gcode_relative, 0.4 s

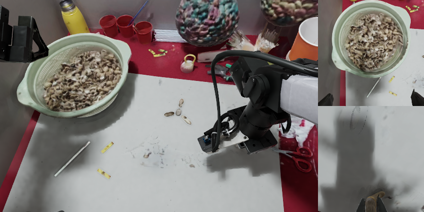R 240 -159 37, -4 -1 -100, 92 39 -4, 12. L 280 271 296, 46 0 -89, -2 -100 -1, 92. Camera 51 5 551, 48 7 -88, 8 -100 -4

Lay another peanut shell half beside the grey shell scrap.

T1 G91 G1 X0.2 Y0.4 Z0.3 A0.1 B-0.2 C-0.1 S7.3
